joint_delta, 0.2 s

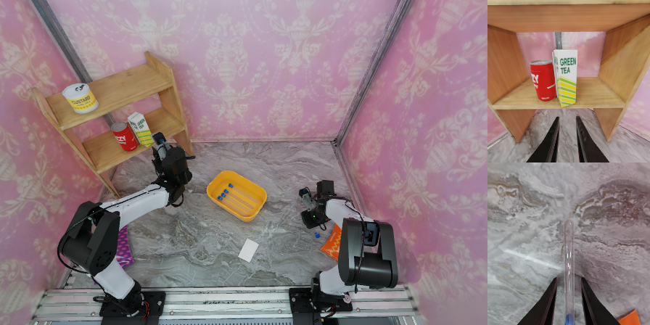R joints -8 86 42 -32 -7 -28, 277 -326 15, 25 9 -97, 35 -94 1, 33. L joints -26 98 62 33 -66 -3, 457 254 271, 76 64 -2, 64 -76 0, 23. Camera -115 -55 870, 64 -1 -77, -2 -100 0

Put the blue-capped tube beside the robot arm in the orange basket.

R500501500500500500468 L500500500498500500499
